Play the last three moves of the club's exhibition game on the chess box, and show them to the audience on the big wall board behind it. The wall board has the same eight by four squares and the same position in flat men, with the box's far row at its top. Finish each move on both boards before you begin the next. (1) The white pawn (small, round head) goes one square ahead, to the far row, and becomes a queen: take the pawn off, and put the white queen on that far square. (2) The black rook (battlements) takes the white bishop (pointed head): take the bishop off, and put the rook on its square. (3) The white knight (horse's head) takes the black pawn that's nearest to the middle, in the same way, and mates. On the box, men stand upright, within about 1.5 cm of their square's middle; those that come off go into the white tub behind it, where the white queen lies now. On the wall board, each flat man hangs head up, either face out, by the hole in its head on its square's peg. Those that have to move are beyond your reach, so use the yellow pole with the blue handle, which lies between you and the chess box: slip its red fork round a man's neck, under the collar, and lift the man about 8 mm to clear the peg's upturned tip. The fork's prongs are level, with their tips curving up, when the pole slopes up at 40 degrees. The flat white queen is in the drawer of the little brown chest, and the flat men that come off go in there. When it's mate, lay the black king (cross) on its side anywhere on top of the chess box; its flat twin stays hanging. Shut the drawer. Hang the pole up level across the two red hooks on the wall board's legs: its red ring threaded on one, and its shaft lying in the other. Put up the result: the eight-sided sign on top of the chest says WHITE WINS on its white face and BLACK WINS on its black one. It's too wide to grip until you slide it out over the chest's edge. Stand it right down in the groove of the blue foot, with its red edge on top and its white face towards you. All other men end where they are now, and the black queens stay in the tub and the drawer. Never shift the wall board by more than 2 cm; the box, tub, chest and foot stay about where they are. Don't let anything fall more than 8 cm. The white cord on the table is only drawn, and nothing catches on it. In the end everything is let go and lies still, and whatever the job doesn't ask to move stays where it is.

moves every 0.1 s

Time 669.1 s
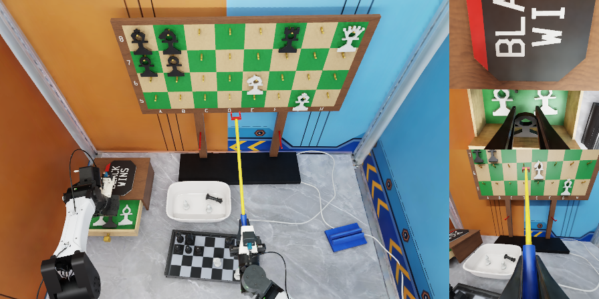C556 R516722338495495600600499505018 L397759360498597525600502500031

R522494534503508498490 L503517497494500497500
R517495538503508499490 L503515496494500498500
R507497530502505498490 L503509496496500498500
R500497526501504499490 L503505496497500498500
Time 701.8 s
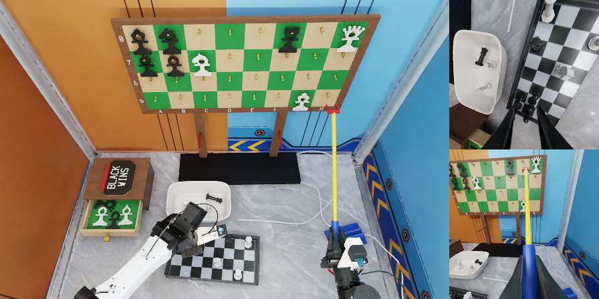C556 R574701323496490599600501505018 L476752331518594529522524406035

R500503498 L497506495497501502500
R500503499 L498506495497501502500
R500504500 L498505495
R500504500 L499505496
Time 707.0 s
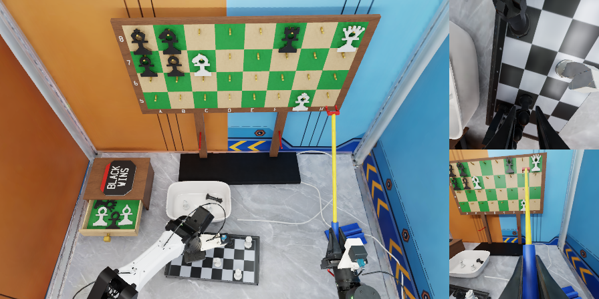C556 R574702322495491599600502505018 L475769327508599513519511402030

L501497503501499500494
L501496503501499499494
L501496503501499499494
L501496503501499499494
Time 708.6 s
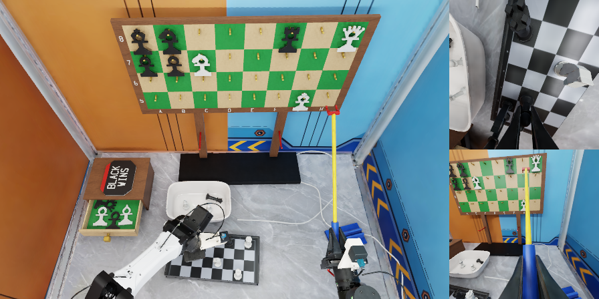C556 R574702322495491599600502505018 L476764328512598518520515403016

L498463513509500494500
L498472525507501495500
L498482533505502496500
L495493539503503499500
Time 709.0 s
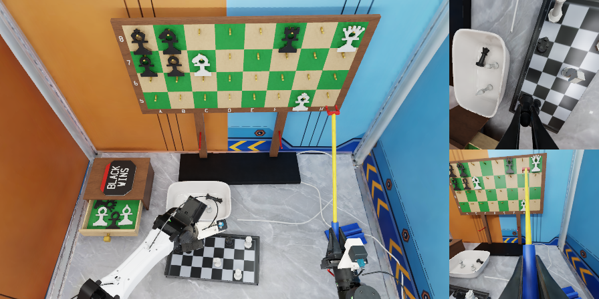C556 R574702322495491599600502505018 L476753336518594527523523405016

L493504539500504501500
L493509538499505502500
L492509539499505503500
L492507539500505503500
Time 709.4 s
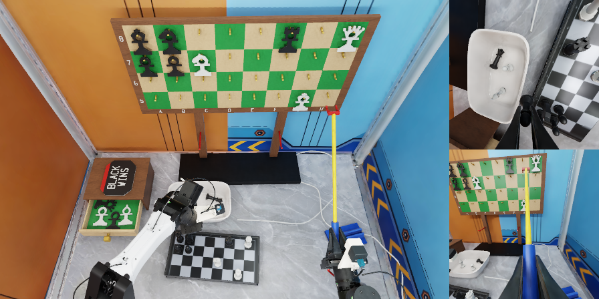C556 R574702322495491599600502505018 L474754351518594528522523405016

L493506538500505503500
L491510537499505503500
L490513537498505503500
L491515532497505503500
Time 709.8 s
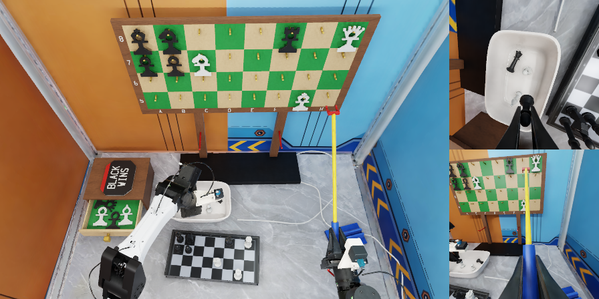C556 R574702322495491599600502505018 L473755365518594529520526405016

L492525519494505504500
L494534507492504505500
L496540497490504505500
L497539495490503504500
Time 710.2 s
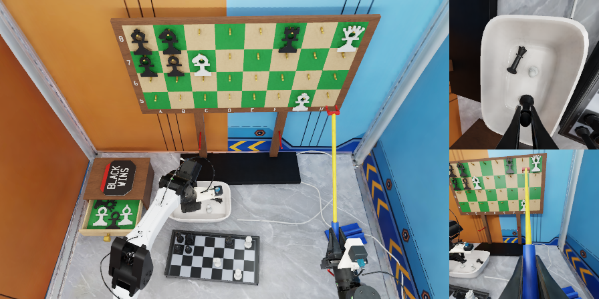C556 R574702322495491599600502505018 L472764369515596523518520404016

L497531495492503503500
L497524497494502502500
L497519497496502502500
L497518498496502502500
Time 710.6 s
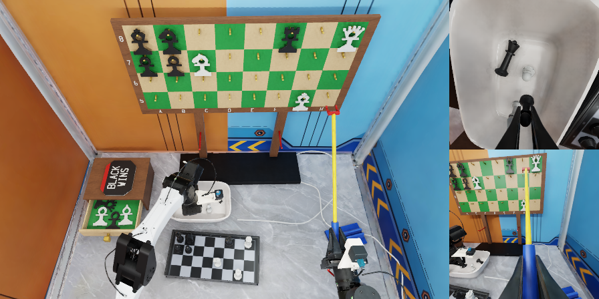C556 R574702322495491599600502505018 L471770368513598518517515403016

L497518498496502502500
L497516498497502502500
L497515497497502501500
L497514497497502501500
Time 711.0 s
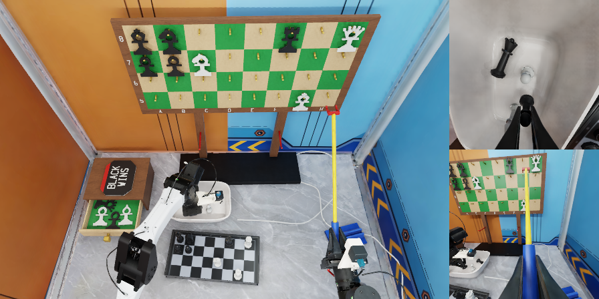C556 R574702322495491599600502505018 L471772368512598516517514402016

L497517497496502502500
L497518497496502502500
L496517497497502503500
L496512497498502503500
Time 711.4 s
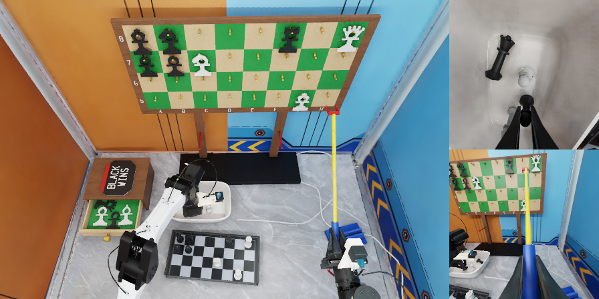C556 R574702322495491599600502505018 L471775368512598514516512402016

L496508498499502503500
L496508498499502503500
L496508498499502503500
L496508498499502503500
L496508498499502503500
L496508498499502503500
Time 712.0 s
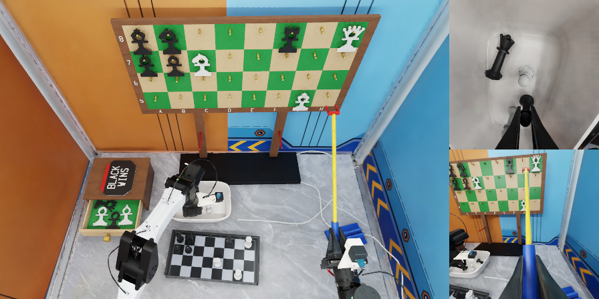C556 R574702322495491599600502505018 L471775368511598515515513402016

L497508497
L498508497
L498507497
L499506498
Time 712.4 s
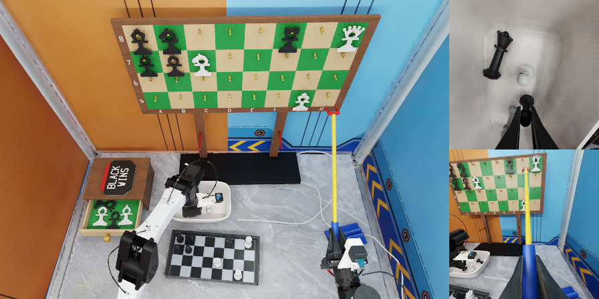C556 R574702322495491599600502505018 L470776368510598514514513402016

L499506498
L499505499
L499505499
L499505499
L499505499
L499504499
L499504499
L499505499
L499505499
L499504499
L499504499
L499504499499500500519
L499504499499500500519
L500505498499500500511
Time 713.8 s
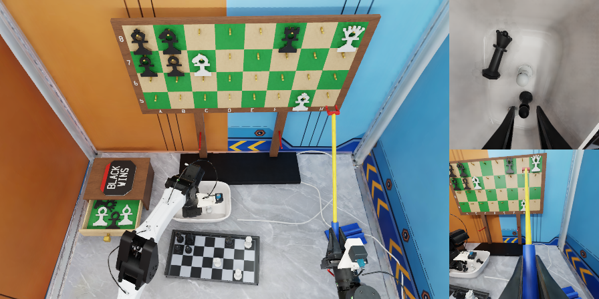C556 R574702322495491599600502505018 L470776368510599514514513402034

L500504498
L500504498
L500504499
L500495499501500499500
L501486500503500498500
L501472501506500497500
L502457504510500496500
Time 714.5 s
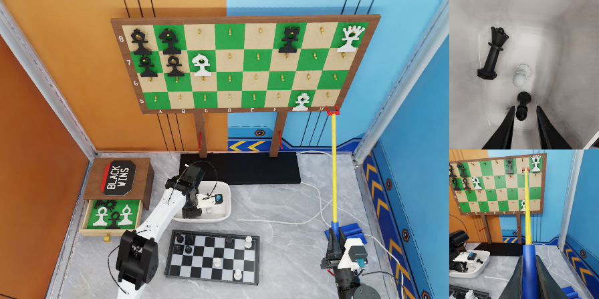C556 R574702322495491599600502505018 L470776367509599514514512402034

L507442501512500494500
L511433498514501492500
L515445483510501492500
L520462470506501491500
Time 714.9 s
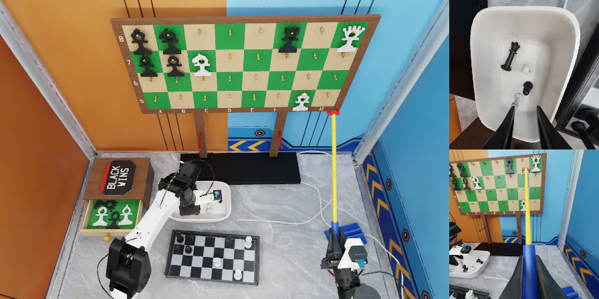C556 R574702322495491599600502505018 L471762365514596523514521403034

L524476463502501491500
L527480462501501489500
L526479464502500488500
L525476465502499488500
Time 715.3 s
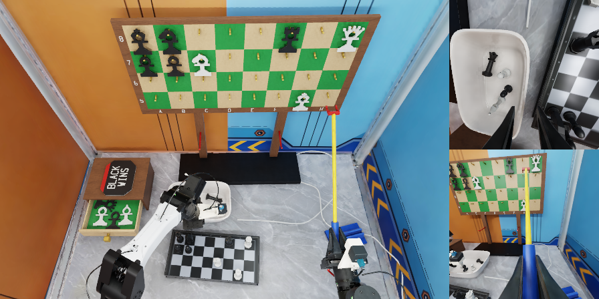C556 R574702322495491599600502505018 L476761351519596519512517402034

L526474465503499488505
L527474464502499487505
L526477463501499487500
L525478463501499487500
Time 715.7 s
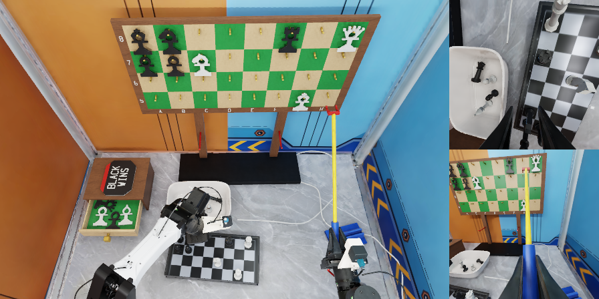C556 R574702322495491599600502505018 L482757338525595518512516402039

L526479462501499487500
L525479462500499488500
L525480464500499488500
L523481468500499488500
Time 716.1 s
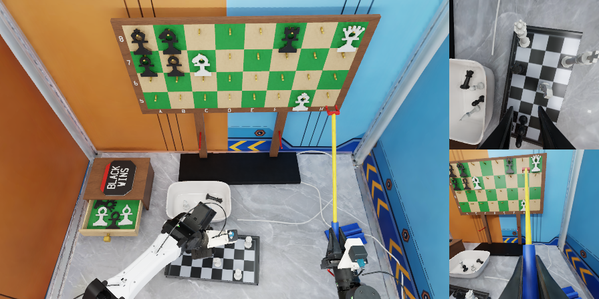C556 R574702322495491599600502505018 L488755326532593516511513402039

L520483471500499489500
L517484477500498490500
L513491486499498493500
L509497492498498495500
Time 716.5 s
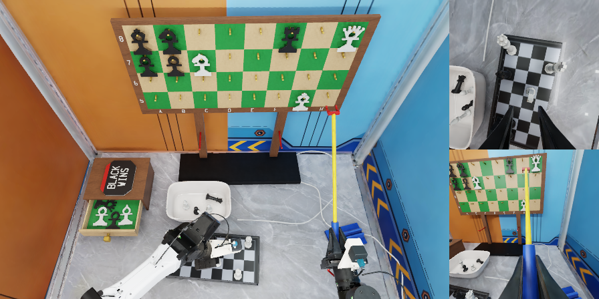C556 R574702322495491599600502505018 L492753319536592515512512401039

L507501496498498496500
L506504496498499497500
L506506496497499498500
L506506496497499498500
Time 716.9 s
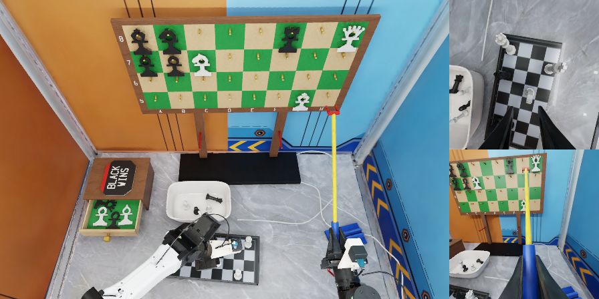C556 R574702322495491599600502505018 L492755319535592514513510401039

L506501498498499498500
L506495500499499497500
L506493500499499497500
L506494500499499497500
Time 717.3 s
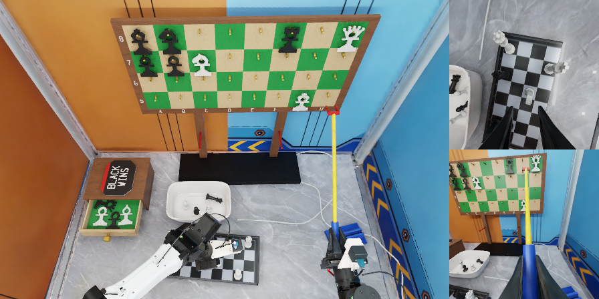C556 R574702322495491599600502505018 L492755319535593514513510401039

L506494500499499497500
L506494499499499497500
L506494499499499497500
L505494499499499497500
L505494499500499497500
L506494499500499497500
L505494499499499497500
L506494499500500497500
L505494499500500497500
L505494499500500497500
L506494499500500497500
L505503498497500499500
L504512498495499500500
L504512498495499500500
